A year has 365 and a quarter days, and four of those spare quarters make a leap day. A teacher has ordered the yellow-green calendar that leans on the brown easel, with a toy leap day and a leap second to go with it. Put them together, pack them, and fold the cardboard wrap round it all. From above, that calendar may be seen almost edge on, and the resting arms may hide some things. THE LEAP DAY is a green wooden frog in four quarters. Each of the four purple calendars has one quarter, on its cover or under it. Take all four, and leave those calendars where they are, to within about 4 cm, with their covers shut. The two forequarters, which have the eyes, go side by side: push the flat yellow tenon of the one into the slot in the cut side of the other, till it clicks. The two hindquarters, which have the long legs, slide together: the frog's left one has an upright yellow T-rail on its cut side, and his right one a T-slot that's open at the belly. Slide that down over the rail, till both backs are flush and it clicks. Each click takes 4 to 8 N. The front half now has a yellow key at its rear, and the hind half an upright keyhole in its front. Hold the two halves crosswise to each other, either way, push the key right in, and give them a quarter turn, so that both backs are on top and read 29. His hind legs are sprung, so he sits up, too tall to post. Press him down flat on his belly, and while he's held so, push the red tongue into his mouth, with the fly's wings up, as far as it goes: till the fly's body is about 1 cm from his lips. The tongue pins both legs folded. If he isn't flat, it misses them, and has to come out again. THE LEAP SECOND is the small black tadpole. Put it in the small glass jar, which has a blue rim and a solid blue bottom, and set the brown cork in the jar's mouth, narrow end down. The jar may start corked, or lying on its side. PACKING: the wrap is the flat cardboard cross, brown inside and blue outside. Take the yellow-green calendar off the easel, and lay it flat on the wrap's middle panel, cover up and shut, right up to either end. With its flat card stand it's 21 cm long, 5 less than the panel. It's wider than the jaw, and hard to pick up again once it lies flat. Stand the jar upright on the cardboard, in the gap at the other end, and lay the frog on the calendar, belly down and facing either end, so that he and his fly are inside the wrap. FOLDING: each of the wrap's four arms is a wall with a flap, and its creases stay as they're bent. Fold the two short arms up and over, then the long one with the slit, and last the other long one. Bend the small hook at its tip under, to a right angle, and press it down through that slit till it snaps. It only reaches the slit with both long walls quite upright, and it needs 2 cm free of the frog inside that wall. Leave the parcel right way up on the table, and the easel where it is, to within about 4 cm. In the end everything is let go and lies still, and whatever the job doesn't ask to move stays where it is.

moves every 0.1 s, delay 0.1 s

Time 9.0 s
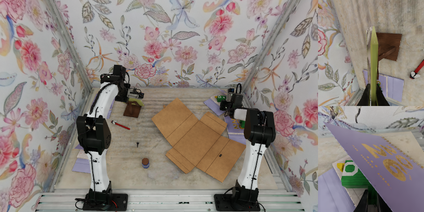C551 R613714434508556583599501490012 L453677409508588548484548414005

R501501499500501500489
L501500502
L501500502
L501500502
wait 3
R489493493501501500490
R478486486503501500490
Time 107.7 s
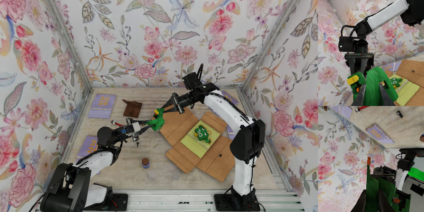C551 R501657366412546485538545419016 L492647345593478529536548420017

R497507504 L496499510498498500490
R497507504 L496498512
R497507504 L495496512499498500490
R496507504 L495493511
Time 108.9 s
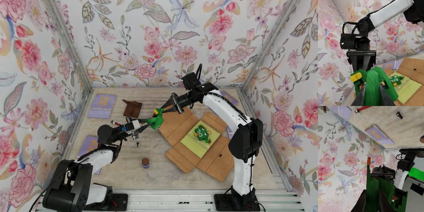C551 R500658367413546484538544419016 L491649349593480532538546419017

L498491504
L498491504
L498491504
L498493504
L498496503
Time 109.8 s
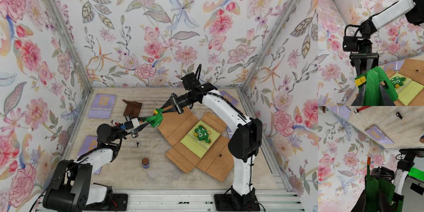C551 R500659367413546484538544419016 L491647350592479532538546420017

L499500504499499500490
L498501507498498500490
L498501507498498500490
L498502506
L498502505
L498502505
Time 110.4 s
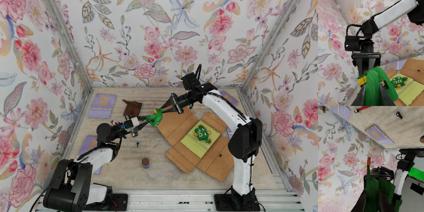C551 R500659367413546484538544419016 L490646351592479534540546421017

L498502506
L499502504
L499502502
L500501501
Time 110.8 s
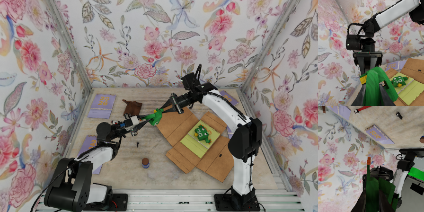C551 R500659367413546484538544419016 L489647352592479534540545421017

L500501501
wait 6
R500499496499499500490 L497500506499498500490
R500498491498498501490 L493499511499495499490
R500498491498498501490 L493499511499495499490
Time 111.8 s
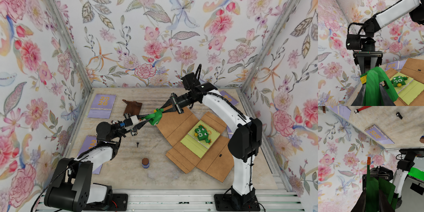C551 R500659367413546484538544419016 L489646353592479534540545420017

R500498490497497501490 L491499514499493498490
R500498488497497501490 L490498516499492497490
R500498488497497501490 L491498515499492497490
R500498487497497501490 L490498516499492497490
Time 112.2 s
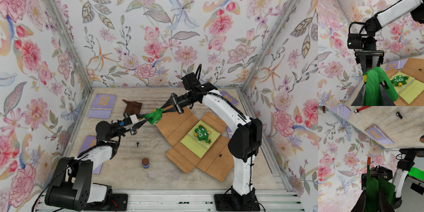C551 R500659367413546484538544419016 L488646354592480535540545420017

R500498486497496501490 L488498517499490497490
R500498486496496501490 L488498518499490497490
R500498485496496500490 L486497520499489497490
R500498484495496500490 L485497522499488496490
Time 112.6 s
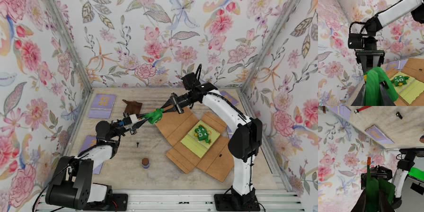C551 R500659367413546484538544419016 L488646354591479535540545420017

R500497485496496501490 L484497524499487496490
R500499485495496501490 L484498523498487496490
R500499484495496501490 L485498522498487496490
R500499484495496501490 L485498522498487496490
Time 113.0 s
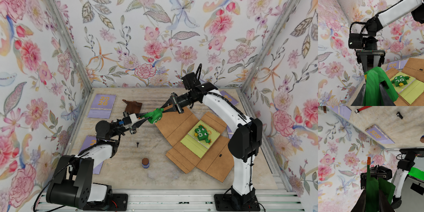C551 R500658368413546484538544419016 L488646355591479535540545420017

R500499484495496501490 L485498521498487496490
R500499484495496501490 L485498521498487496490
R500499484495496501490 L485498521498487496490
R500499485495496501490 L485498521498487496490
R500499485496496500490 L485498521498487496490
R500499486496496500490 L486498521498487497490
R499498486496496501490 L486498521499487497490
R499498487497497501490 L486498521499487496490
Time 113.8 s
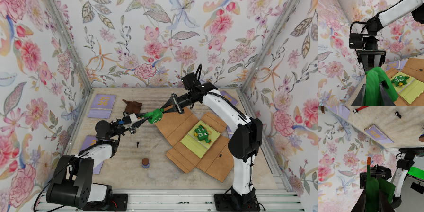C551 R500659367413546483539543418016 L488646355592479535540545420017

R499497488497497501490 L486497521499487496490
R499498488497497501490 L486498521499487496490
R500499488497497500490 L484495523500486496490
R501500488497497500490 L482494525500485496490
R502501489496498499490 L480493526500484495490
R503501488496498499490 L479491527501483495490
R503502488496498499490 L477490529501482494490
R504503488495498498490 L476488530502481494490
R504503488495498498490 L476488529502481494490
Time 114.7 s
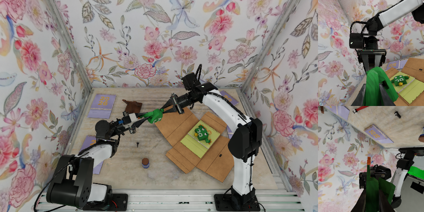C551 R500659367413546483539543418016 L487646355592480535540544420017

R504503488495498498490 L477488529502482494490
R504503488495498498490 L477488528502482494490
R504503488495498498490 L477489528502482494490
R504503488495498498490 L477489528502481494490
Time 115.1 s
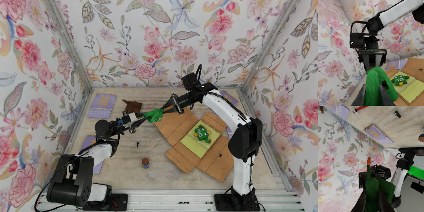C551 R500659367413546483539542418016 L487646356592480535540544420017

R504503488496498498490 L477488528503481494490
R504503488495498498490 L477489528502481494490
R504503488495498498490 L477489528502481494490
R501499494498499499490 L488493517502489496490
R498496499500500500490 L498497505501497499490
R498496499 L498497505501497499490
R496494503503501501490 L499498502501499500490
R494493507505502502490 L500500499501502501490
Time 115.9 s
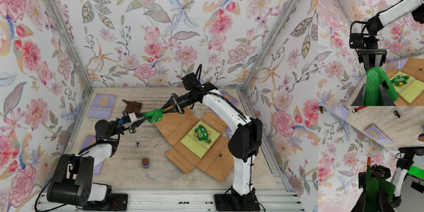C551 R500659367413546482539542418016 L487646355592480534540545420017

R494494507505502502490
R495494507504502501490
R496495506504501501534
R496495506504501501534 L501501498
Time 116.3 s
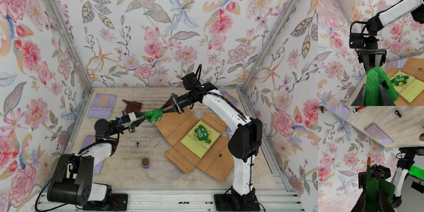C551 R500658367413545483538542418020 L487646356592480533539545420017

R496495506504502501526 L501501498
R498497506503502500500 L499499502
R498497506503502500500 L499499502
R498497506504502500500 L499498502
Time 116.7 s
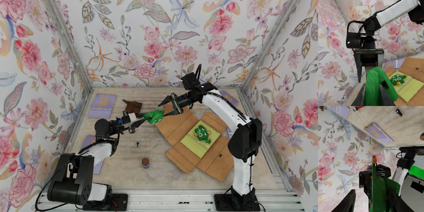C551 R499658367412545482538543418049 L488647355593481531536545418017

R511490507503501501500 L499498502
R525483507503500501500 L499498502502498499490
R525483507503500502500 L499498502502497499490
R529487509505500501500 L498498503502497499490
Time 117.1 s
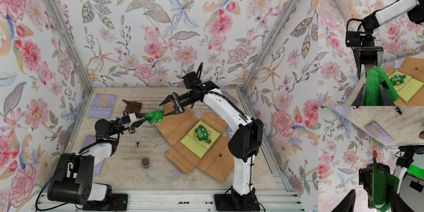C551 R502655366412544481539544419049 L488647355593481531536545418017

R530496512507500498500 L499497502502497499490
R530502517515499496500 L499497501502498499490
R529510522522497494500 L499497501502498499490
R526523521524495492507 L499497501
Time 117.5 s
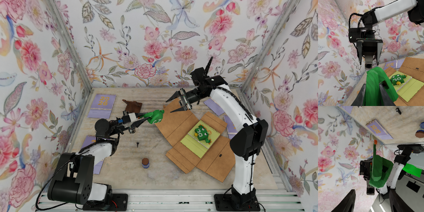C551 R509650367412543482540550423049 L487647355593481531537544418017

R524530522526494490507 L499497501
R525533522527494490506 L499497501502498499490
R526533522528493490500 L499497501502498499490
R528533522528492489500 L499497500502498499490
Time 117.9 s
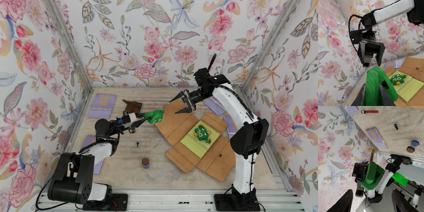C551 R515655369414549484547563439057 L488647355593481531537544418017

R528529522529491489500 L499497500502498499490
R529527521529490489506 L499497500502498499490
R529528520529490489506 L499497500502498499490
R530529519528489488506 L499497500502498499490
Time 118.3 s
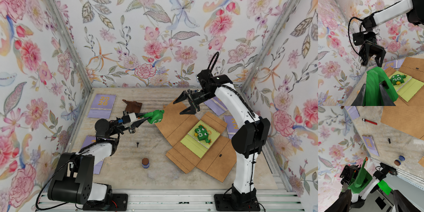C551 R520659372418555488555574461062 L487647355593481531537544418017

R531529518528489488500 L499497500
R532524518529488488500 L499497499
R532523516529487488500 L500498499
R533519515529486488505
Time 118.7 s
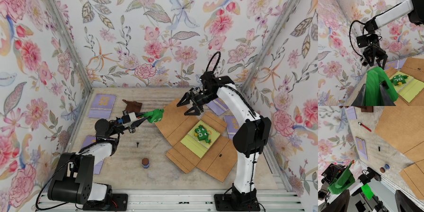C551 R527665375422562491563577486066 L487647356592480533538544419017

R533518513528485488505 L500499498
R534518512528485487506 L500499498
R534518511527484487500 L500499498
R535518510526484487500 L500499498
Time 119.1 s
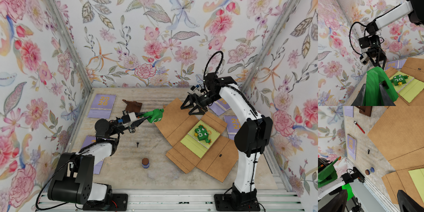C551 R533670377427568493567573513073 L487646356592480533538544419017

R535516510527483487500 L500499498
R536517509526483487505 L500499498
R536516508525482487505 L500499498
R536513508525481487506 L500499498
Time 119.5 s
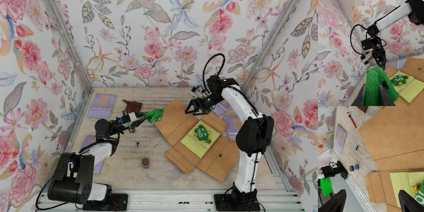C551 R540676377432573494566565538078 L487646356592480533539544419017

R536513507525480487500 L500499498
R536514505523480487500
R537515504523480486500
R537514504522479487505
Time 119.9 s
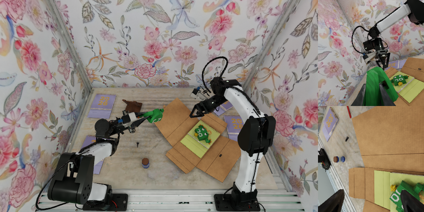C551 R546680378438578495559551562082 L487646356592480533539545419017

R537514504522479487505
R537513504521478487500
R537514503520478487500
R537514503520477487500
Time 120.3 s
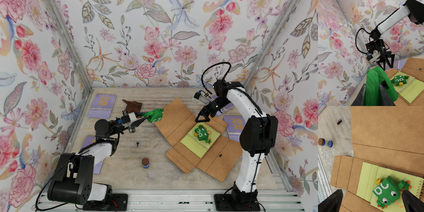C551 R553685377443582495546537581087 L487646356592480533539545420017

R537514502519477487500
R537514503519476487500
R537513503519476487500
R537513502518475487500
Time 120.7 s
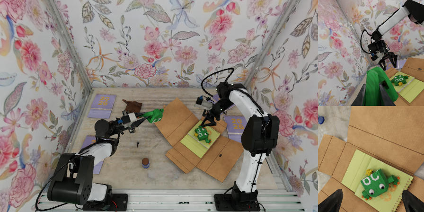C551 R560690376449586494527523593087 L487646355592480533539545420017

R537513502517475487500
R538513501516475488500
R538514500516475488500
R537515498514475488500
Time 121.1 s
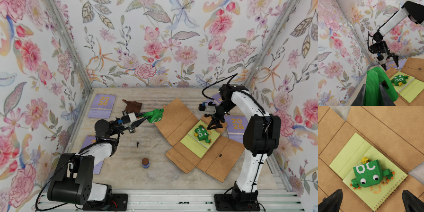C551 R566694375455589493504510599087 L487646355592480533539545420017

R536515498513475488500
R528516499510481489500
R522517500507488491500
R517516500505493492500
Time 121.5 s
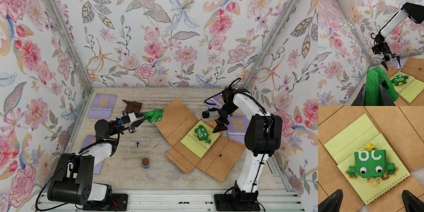C551 R571699373461592491482502598087 L487646355592480533539545420017

R515514502504496492500
R514513502503498493500
R514512503503499493500
R514513502502500493500
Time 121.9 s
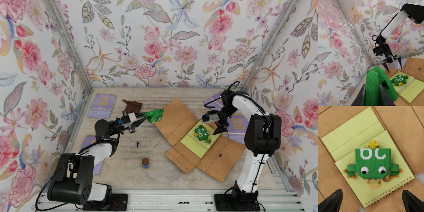C551 R572702373462592491476500597087 L487646355592480533539545420017

R514513501501500493500
R513513501501500493500
R513511501501500493500
R513509501501501493500
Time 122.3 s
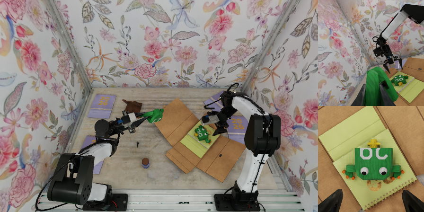C551 R572704373462592491475499597087 L487646355592480533539545420017

R513508501500501493500
R513507501500501493500
R513507501500501493500
R513507501500501493500
R513507501500501493500
R513507501500501493500
R513507501500501493500
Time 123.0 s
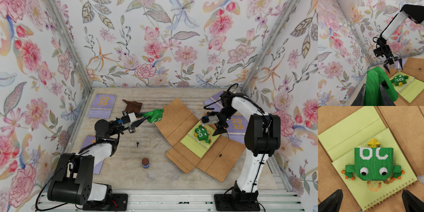C551 R572705373463592491475499597087 L487646355592480533539545420017

R512506501500501494500
R509505500500501496500
R506503499
R504503499
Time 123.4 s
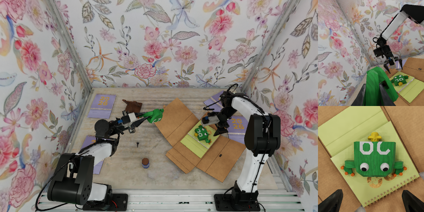C551 R574706373467594492475500597087 L487646355592480533539545420017

R503501500
R503501500
R503501500
R503501500
R502501500
R502500500
R502501500
R502501500
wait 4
R498509499498502499500
R495515499498502499500
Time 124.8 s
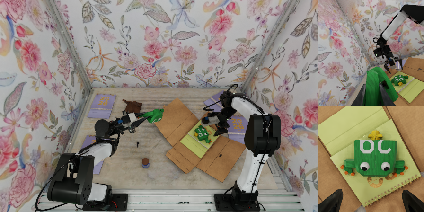C551 R574707373468594492475500597087 L487646355592480533539545420017

R492520499497503499500
R492520500497503499500
R492516501498502500500
R492513501
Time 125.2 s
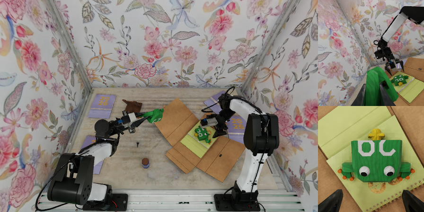C551 R573711372468594491477502597087 L487646355592480533539545420017

R492510502501500500500
R490510502
R489510502501499500500
R490510502502499500500
